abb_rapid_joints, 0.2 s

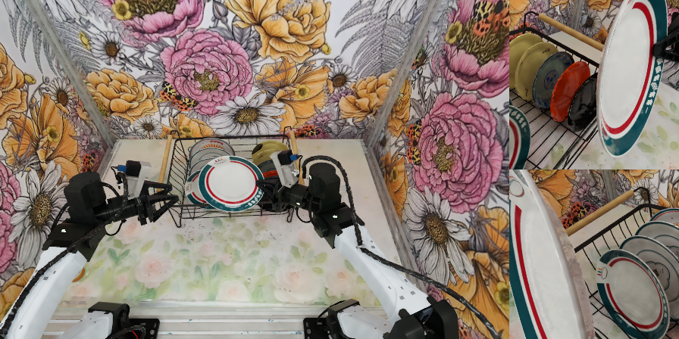R joints 20 65 51 -1 -38 6, 305 -83 294, 50 84 -22, 79 -55 -26, 4. L joints -4 54 49 -16 54 1, 264 148 304, 48 -85 -20, -81 -52 27, 50. Camera -128 -66 882, 63 0 -77, 0 -100 0
T_ROB_R: MoveAbsJ [20.3,65.4,51.5,-1.3,-37.9,6.2], vmax, fine, tool0;
T_ROB_R: g_MoveTo 3.9;
T_ROB_L: MoveAbsJ [-4.3,53.6,49.1,-15.5,54.2,1.0], vmax, fine, tool0;
T_ROB_L: g_MoveTo 49.6;

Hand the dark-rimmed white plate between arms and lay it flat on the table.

T_ROB_R: MoveAbsJ [20.3,65.4,52.1,-1.0,-37.9,6.1], vmax, fine, tool0;
T_ROB_R: g_MoveTo 0.0;
T_ROB_L: MoveAbsJ [-6.2,54.6,49.1,-13.7,52.3,-0.3], vmax, fine, tool0;
T_ROB_L: g_MoveTo 49.7;
